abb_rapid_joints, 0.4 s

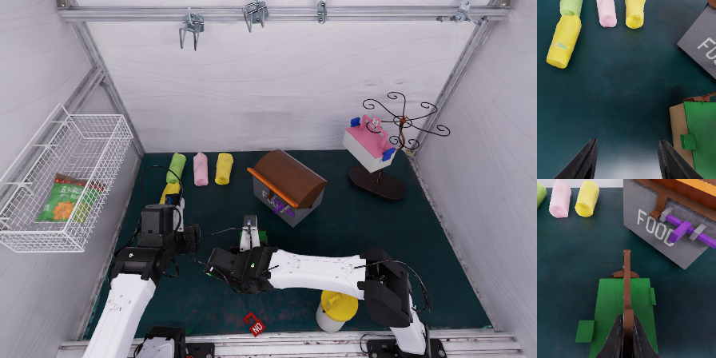R joints 73 119 98 -47 51 63, 259 102 141, 81 -1 -58, -1 -100 0, 9. L joints -5 51 47 -43 3 -7, 267 278 186, 68 -10 -73, -2 -99 12, 55. Camera -133 63 875, 65 -1 -76, -2 -100 0
T_ROB_R: MoveAbsJ [73.2,119.2,97.7,-47.5,51.0,63.4], vmax, fine, tool0;
T_ROB_R: g_MoveTo 8.6;
T_ROB_L: MoveAbsJ [-4.5,51.2,47.4,-43.2,2.8,-7.4], vmax, fine, tool0;
T_ROB_L: g_MoveTo 55.4;

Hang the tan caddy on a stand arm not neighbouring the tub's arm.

T_ROB_R: MoveAbsJ [73.4,117.9,105.4,-55.5,52.5,63.6], vmax, fine, tool0;
T_ROB_R: g_MoveTo 0.0;
T_ROB_L: g_MoveTo 55.7;
